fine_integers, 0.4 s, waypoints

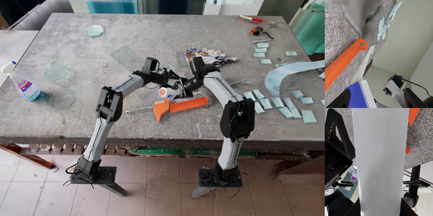R 373 -78 183, 5 70 -71, -89 -29 -35, 43. L 476 -100 147, -6 -96 -28, 21 -29 93, 74. Camera -171 -29 894, 54 1 -84, 2 -100 0
37291,-7783,18258,-20405,12836,4721,4309,47564,-9987,14702,18524,1615,-2022,7377

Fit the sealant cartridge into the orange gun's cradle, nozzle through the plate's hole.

36728,-9397,14658,-20609,14295,5345,2801,47564,-9987,14702,18490,1584,-1958,7386
